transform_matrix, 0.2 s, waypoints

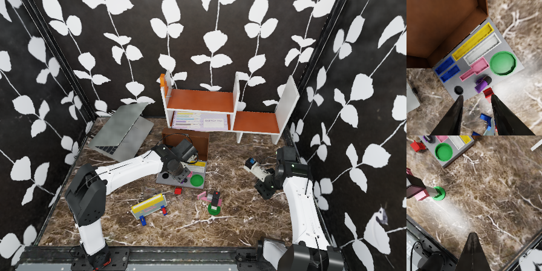R 226 -284 152, 29 29 -91, 71 -71 0, 0. L 318 28 99, 36 -7 -93, -66 -72 -20, 48. Camera -131 -64 882, 65 -1 -76, 0 -100 2
right matrix: 0.645 0.706 0.292 0.226 0.644 -0.708 0.290 -0.284 0.412 0.001 -0.911 0.152; gripper: 0.000
left matrix: 0.658 -0.661 0.361 0.318 -0.688 -0.723 -0.069 0.028 0.306 -0.203 -0.930 0.099; gripper: 0.048

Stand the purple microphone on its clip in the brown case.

right matrix: 0.645 0.706 0.292 0.226 0.643 -0.708 0.292 -0.284 0.413 0.000 -0.911 0.153
left matrix: 0.511 -0.826 0.236 0.310 -0.845 -0.533 -0.038 0.028 0.158 -0.180 -0.971 0.086; gripper: 0.040
